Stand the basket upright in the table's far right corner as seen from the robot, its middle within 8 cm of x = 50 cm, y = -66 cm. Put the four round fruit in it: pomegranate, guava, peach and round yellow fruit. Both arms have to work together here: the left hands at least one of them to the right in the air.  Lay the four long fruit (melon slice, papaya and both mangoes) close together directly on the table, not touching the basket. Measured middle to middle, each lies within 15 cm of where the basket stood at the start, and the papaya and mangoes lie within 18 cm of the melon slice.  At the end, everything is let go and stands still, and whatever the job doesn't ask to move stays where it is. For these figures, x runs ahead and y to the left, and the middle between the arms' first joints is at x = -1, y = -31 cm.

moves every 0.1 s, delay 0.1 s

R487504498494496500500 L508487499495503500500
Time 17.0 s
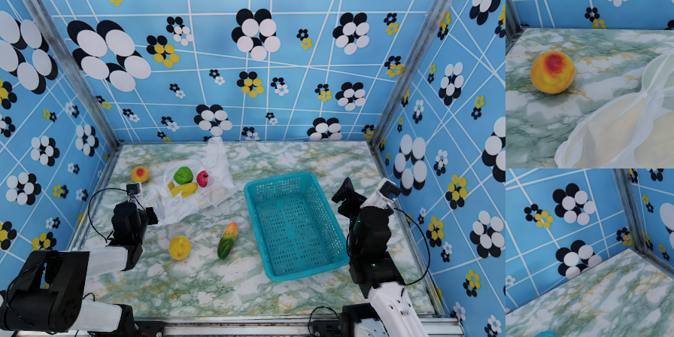C551 R573656357529512595588537469094 L406694375485535592599504515094

R474508496487492501500 L517474498490507500500
R456513493478487501492 L529451498483512500500
R447511490472485500492 L539437497478516499500
R442517487467484498490 L544444489469518500500
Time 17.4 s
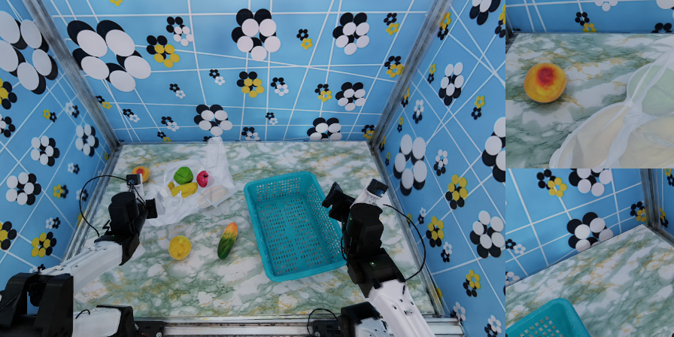C551 R563659357516525595591533476089 L410681377490540591600505509094

R443526483463485495495 L545459479461519501500
R444532480461486491492 L543471472457519502500
R446531479462487489495 L540476470457519503500
R446529478463488486492 L531487469462516503500
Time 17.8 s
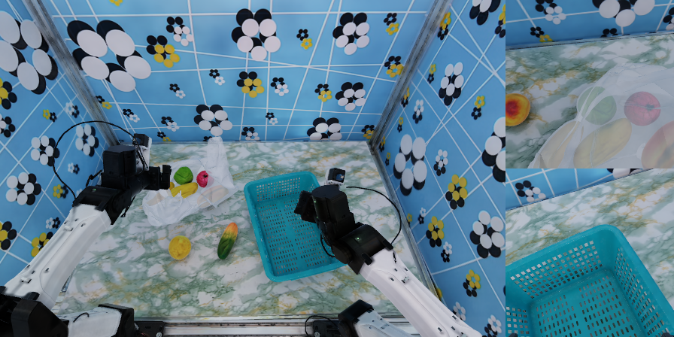C551 R540665354498558581597521488078 L425655379507560580599503490094

R446525477465488484494 L524493469468513503500
R444523476466487481491 L513505471476508503500
R444524475467487479494 L506509476484505503500
R448523475469487476492 L502510482490503502500
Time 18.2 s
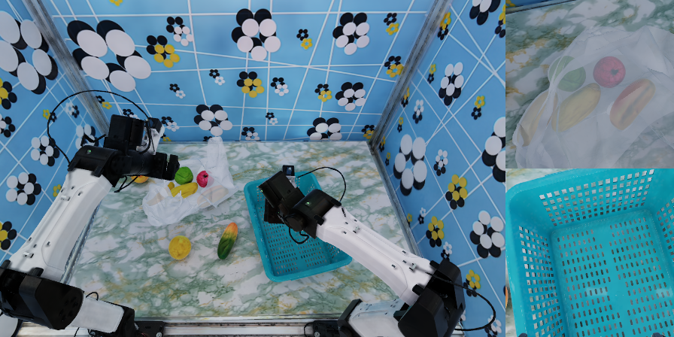C551 R517672351498583556600502501067 L432649375514578561598500479094

R451522474470488474495 L501504489494503501500
R466517476476490476495 L502500493497503501500
R480512477480493479500 L502499496
R501505480487497484500 L502498498
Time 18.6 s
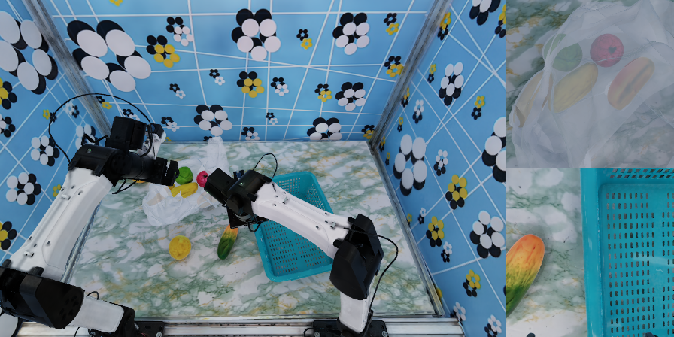C551 R496679348509593534597484518059 L432652372513582556597500477094

R510499485492499489500 L502497500
R515498488494501492500 L502498501
R512498490496501494500
R509497492497501495500
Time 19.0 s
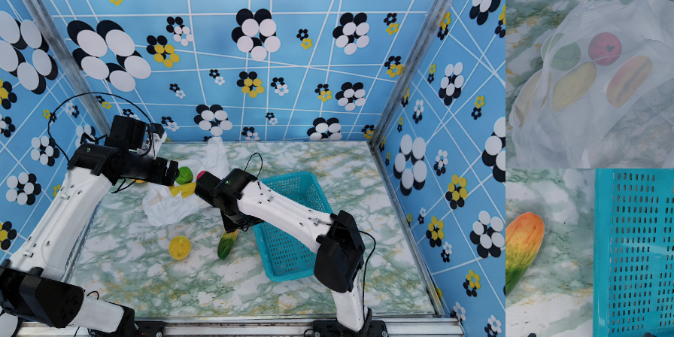C551 R495680345516595528595478522059 L432651371514582555597500476094

R507497494498501496500
R506498495498500497500
R504500496
R503501498
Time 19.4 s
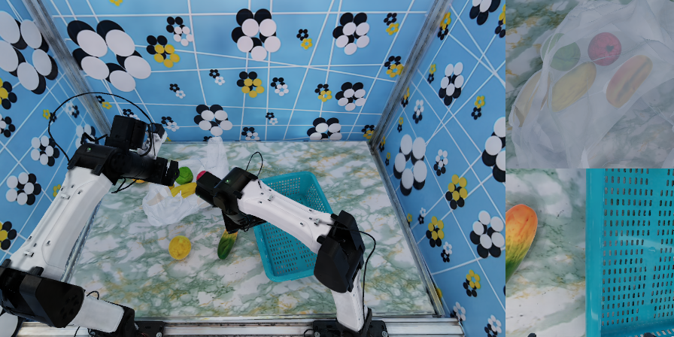C551 R497679344518595526595476521059 L432651371514582555597500476094

hold
hold
hold
hold
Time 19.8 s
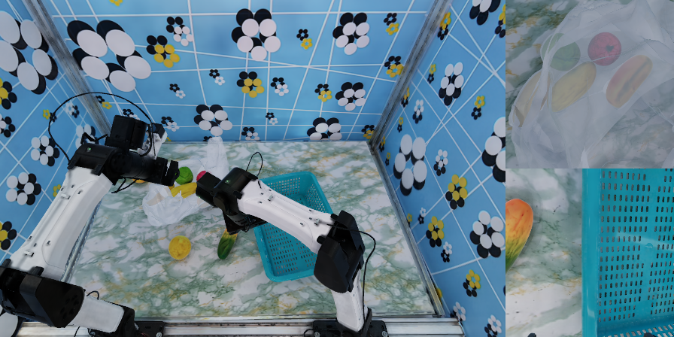C551 R497679343519595526594475522059 L432651371514582555597500476094

R502513503 L488510508500498500500
R506525505 L476521517499497500500
R510542509 L459537529498496501500
R512548514501498501500 L445550539497494502500
R508542519503498504500 L442555544497495501500
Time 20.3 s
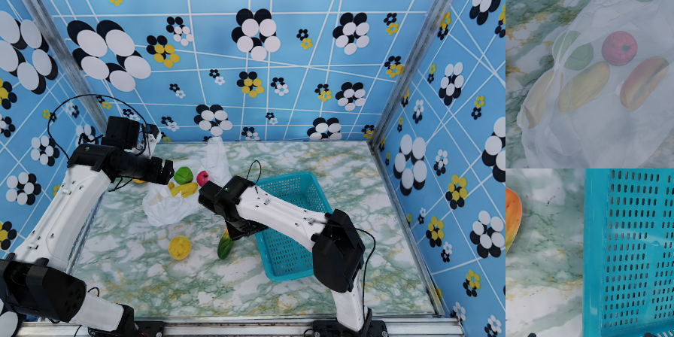C551 R500689343523595523593472523059 L424657376511584553598500480094

R504534521504498506500 L443553545499496501500
R499524519505498506500 L444549546501497500500
R499520516504498505500 L444548545501497500500
R499513511503499504500 L444547545501497500500
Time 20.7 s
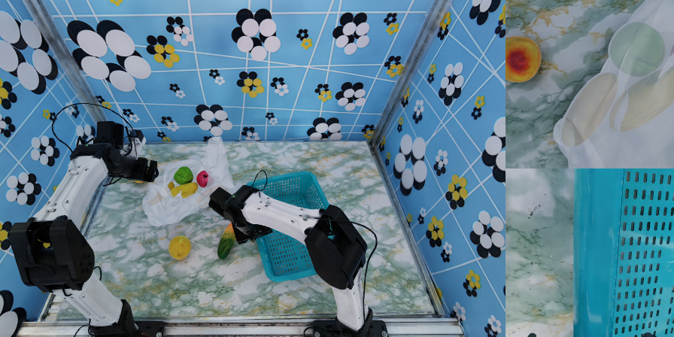C551 R502701347522595524593473523059 L405676389506587548599500488094

R501508508502499503500 L443543546502497500500
R501504505501499502460 L453529540505498501500
R503503503501499501460 L462519532505498501500
R504503502500500500461 L479505520505500500500
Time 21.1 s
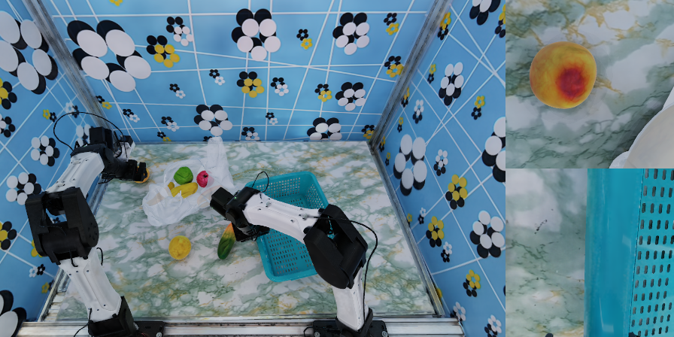C551 R501703349519595526594475523030 L388693401504589545600499493094

R504503502500500500481 L490497513505501500500
R502502501500499501488 L495495506504501500500
R503502501500499500488 L496496504503500500500
R503491500500499500488 L496496503
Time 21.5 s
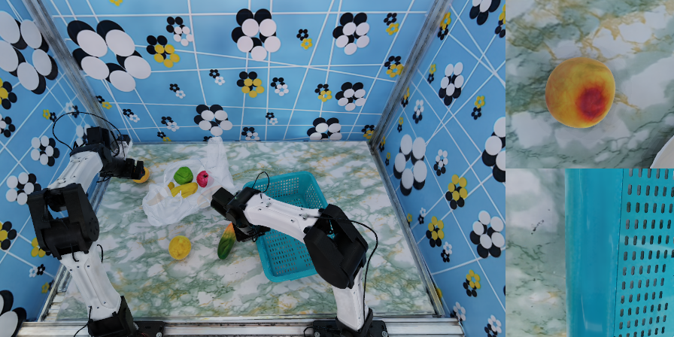C551 R502703349519594526594474523013 L385694404504588547600500493094

R502481500 L496497502
R501473500 L496497502
R500466500 L496498501
R499469500 L497498500
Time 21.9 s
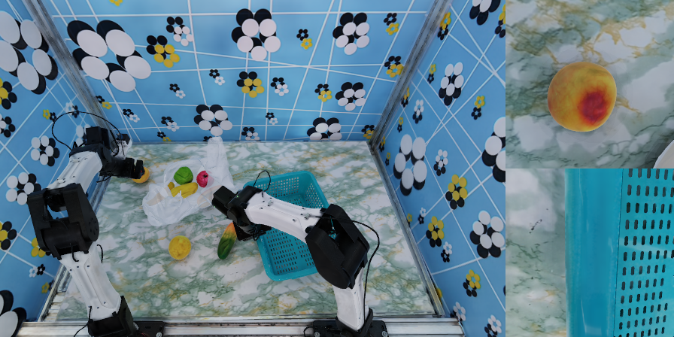C551 R502702349519595525594475524013 L385694405504587549600500493094

R501475501
R502480500
R502481501
R501481502503501500490
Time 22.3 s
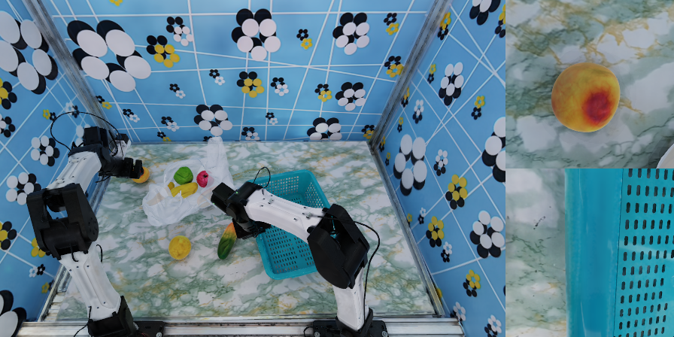C551 R502699348519595524594476524013 L384694405504587549600500493094

R501481502503501500490
R500483503503500500490
R501487502503501500490
R502492501
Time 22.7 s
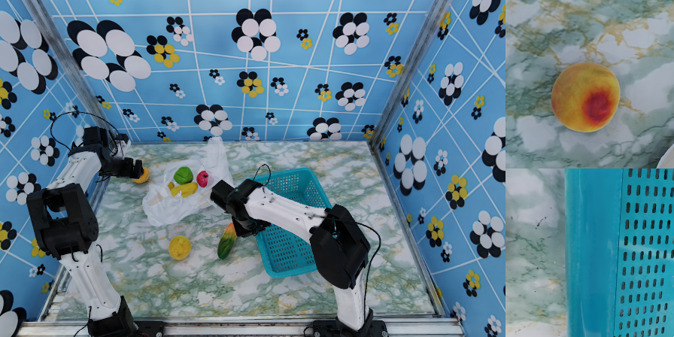C551 R502696349518595524594476524013 L384694405504587549600500493094

R502496501
R502499502
R501500502
R500500502
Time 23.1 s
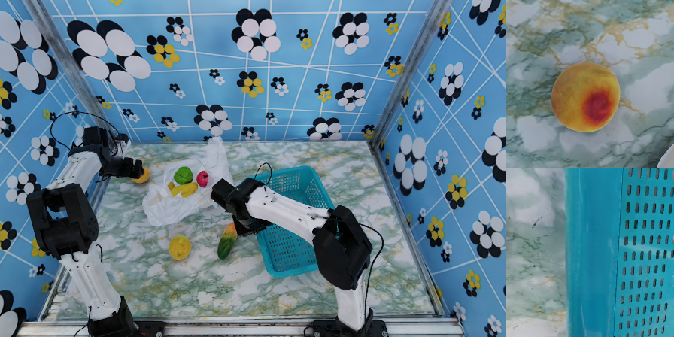C551 R503695349519595525594475524013 L384694405504587549600500493094

hold
hold
hold
hold
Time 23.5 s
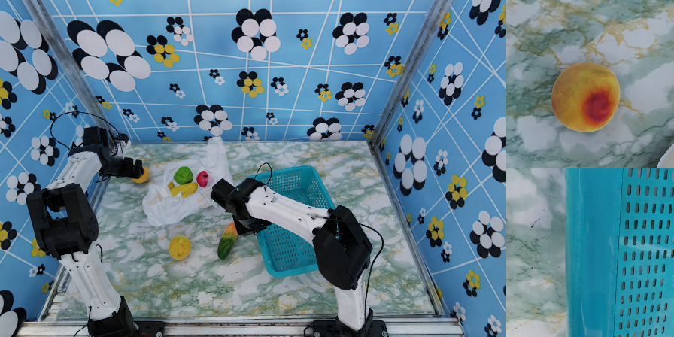C551 R503695349519595526594475523013 L384694405504587549600500493094

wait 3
R511501512 L500511506
R522501524 L499522513
R540501540500498500490 L499538523
R552501550 L500554530
R557502554499495499490 L501558529
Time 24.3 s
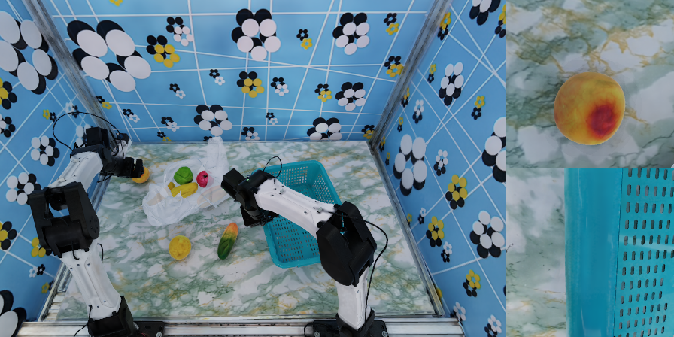C551 R511694358519594526595475519013 L383698408504586550600500493094

R555503554498493499490 L501552526
R551504554498491500490 L503537524
R547505558498490501490 L503527523
R544510561498490502490 L502519517
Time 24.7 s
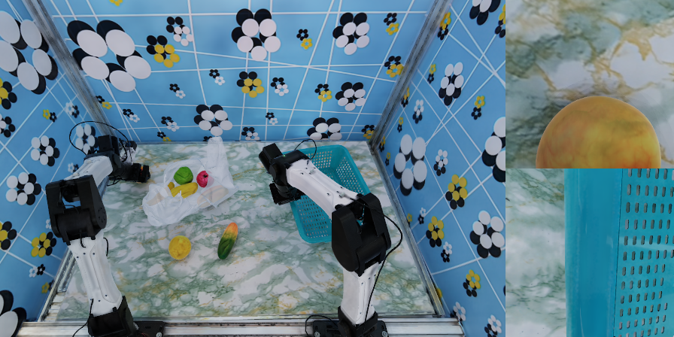C551 R533692375522594527595473516013 L383712415505587548600499492094

R544514561497490502490 L502515510
R536522552497490502490 L502513505
R528528544497490502490 L502513503
R511535526497491503490 L502513503499498500460
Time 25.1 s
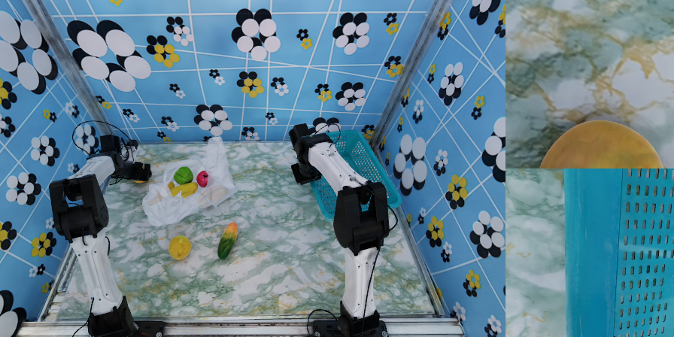C551 R551693394523594527594472517013 L383713417504586550600500492094

R498539516498492503490 L502514502498498500460
R489530510499493504490 L502513501498498500460
R489524507499494504490 L501511500498498500460
R490519506499495504490 L501494497498499500460
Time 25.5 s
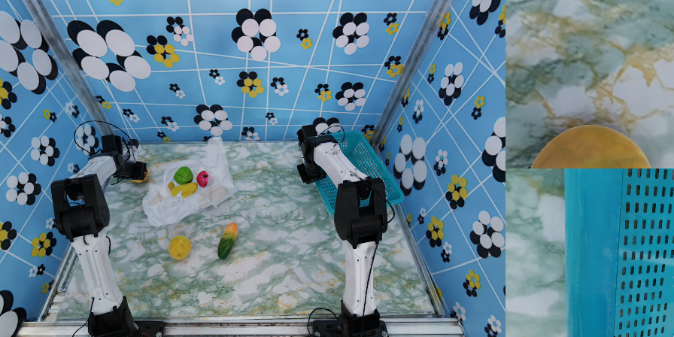C551 R555698398522594526594472520013 L383714419503586551600500493056

R490519504499496503490 L501477496498499499460
R491519503498496503540 L512455491500501497460
R491519502498496503540 L523436487503503494490
R492518501497497503537 L547435477507506488490
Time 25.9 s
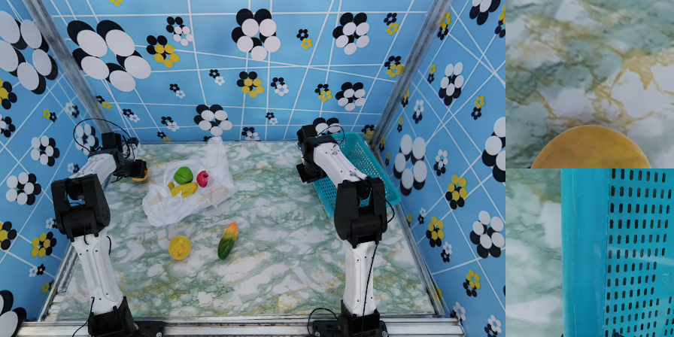C551 R555699399522594528594472521037 L384711418504587549600499494056

R492517498496498503510 L567433473513509482490
R490497492496498503500 L581443468515512478490
R489475487498499502500 L584452472516514475490
R484450481500495504500 L583457475516514474490
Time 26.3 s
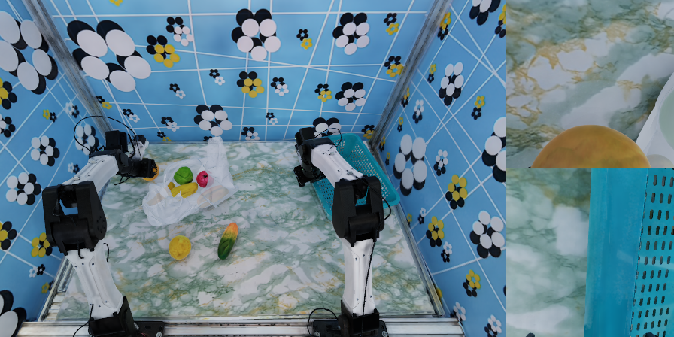C551 R553703399520595526593474525061 L403699409520582553598485486056

R480428477502491508500 L581456476515515473490
R476425477507482515506 L581451476514516473490
R474433477510473520506 L582447476514517472490
R473450476511467522507 L582448473513518472490
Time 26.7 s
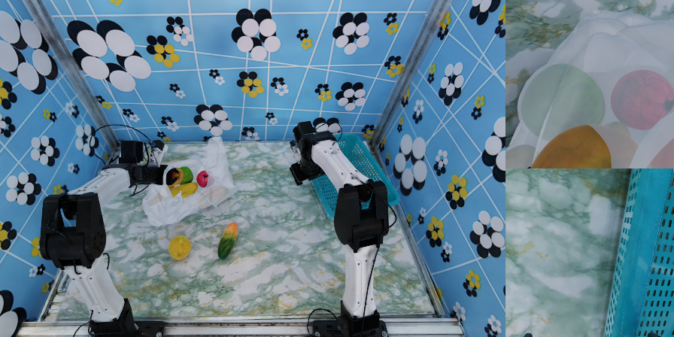C551 R546690393509596527592481536065 L428694401545570555589464472056

R470466478512462522500 L582450470511520472490
R471472484515461521506 L581451468508521473490
R470469487520461521505 L580450468507522473490
R468462489525461521507 L577450466506523474490
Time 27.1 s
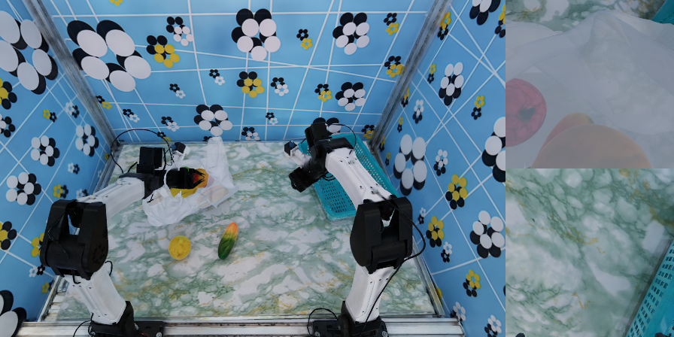C551 R539685386480593532577495564073 L454687393570554547572446456056

R467457490528460521500 L575450465505523475490
R467456490531461520506 L559455470504520479490
R468457490533462520500 L546463475503517483490
R469459487534463519505 L524473484503511489490
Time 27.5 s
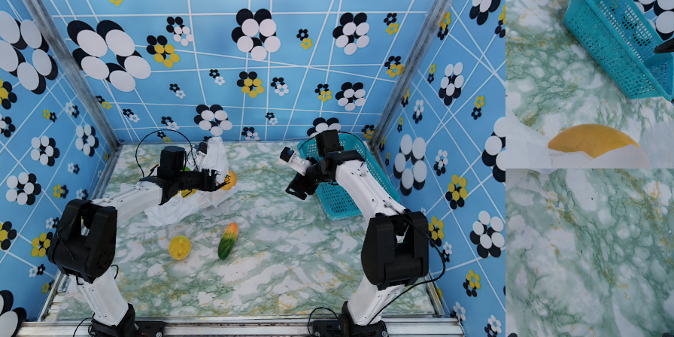C551 R530680382451579536550491586081 L477678384587538532549434444056

R470457487536463518500 L511480492503507492490
R471456487538464518506 L502484496503505495490
R472455485539465517500 L500485497503504496490
R474456484540468517506 L500486497504504497490
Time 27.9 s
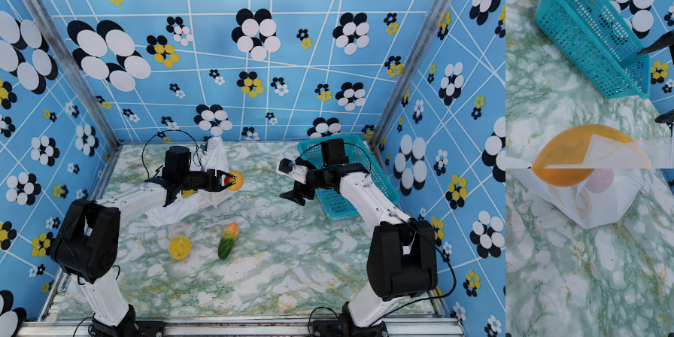C551 R522675378428560534521472594088 L482676382590533527543430442056

R475456483540469516500 L500486497504503497490
R480459485535474514500 L500487498504503497490
R484461487530479512500 L500488499504502498490
R490468489521486510500 L500490499503501499490
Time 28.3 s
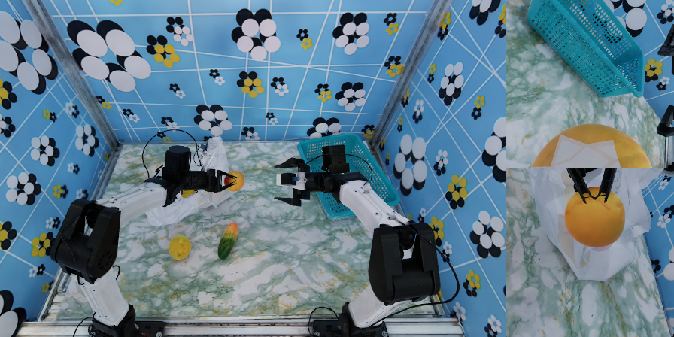C551 R515669375413540528502445583092 L482675381592531525540430441056

R494475491513491507500 L499492500
R498478493508495505500 L499493500
R499480494506497504500 L499494500
R500481494504497504500 L499494500
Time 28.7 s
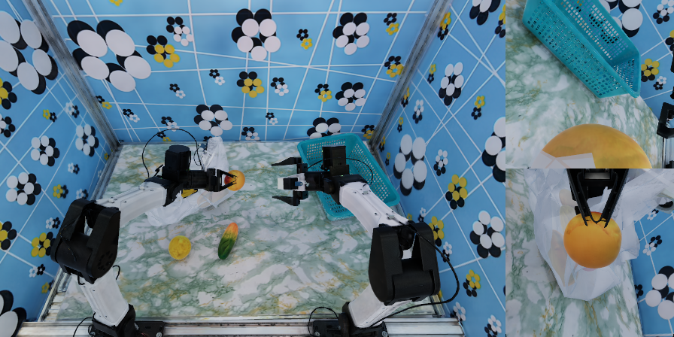C551 R513666375409534526498436577092 L482674381592530524539430440056

R500482493503498503500 L499495500
R500485494502498503500 L499497500
R500490496
R500496499 L499502501
